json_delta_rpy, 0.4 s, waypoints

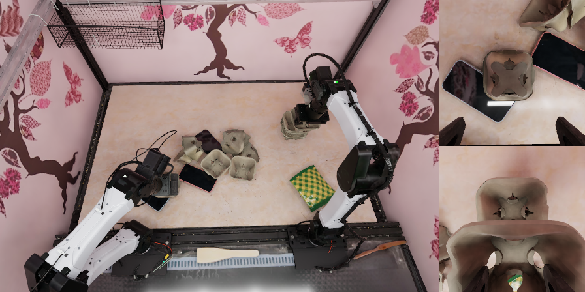R 386 -297 171, 24 0 -97, 0 -100 0, 54. L 173 235 127, 36 -2 -93, -2 -100 1, 92. Camera -126 47 917, 49 -2 -87, -4 -100 0

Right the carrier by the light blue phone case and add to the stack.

{"right": {"position": {"x": -1.0, "y": -0.4, "z": 1.0}, "rotation": {"roll": 0.0, "pitch": 0.2, "yaw": 0.0}, "grip": 0.71}, "left": {"position": {"x": -0.2, "y": 0.2, "z": -0.1}, "rotation": {"roll": 0.1, "pitch": 0.1, "yaw": 0.0}, "grip": 1.00}}
